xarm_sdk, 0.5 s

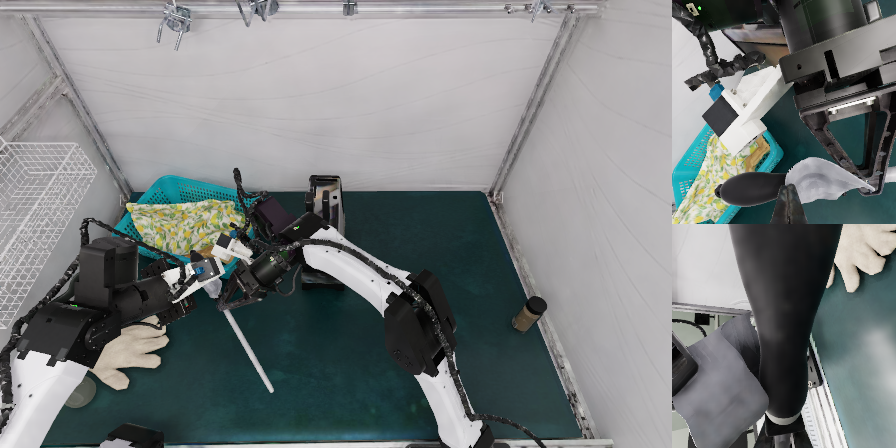R 233 155 223, -48 77 -41, 43 -21 -88, 10. L 258 188 276, 65 -46 -60, -76 -40 -52, 0. Camera -127 -46 878, 65 -1 -76, -2 -100 1
right.set_servo_cartesian([233.5, 154.7, 223.3, -115.2, -13.3, 38.3])
right.set_gripper_position(89)
left.set_servo_cartesian([257.8, 187.9, 275.6, -139.2, -37.9, -89.8])
left.set_gripper_position(0)

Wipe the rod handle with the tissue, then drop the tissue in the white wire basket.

right.set_servo_cartesian([233.4, 154.7, 223.3, -115.2, -13.3, 38.3])
right.set_gripper_position(0)
left.set_servo_cartesian([256.8, 226.2, 345.3, -139.9, -41.9, -80.6])
